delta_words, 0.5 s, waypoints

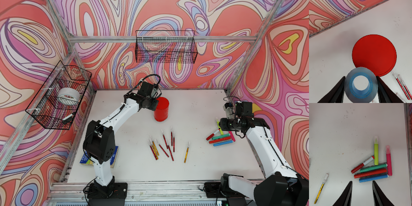R 394 696 415, -2 86 51, 100 0 3, 34. L -10 686 559, 30 77 56, 88 0 -47, 52. Camera 881, 0 77 63, 100 0 0

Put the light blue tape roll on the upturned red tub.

R right 0 tipaway 0 close 1 L right 54 up 7 away 37 cw 2 close 5
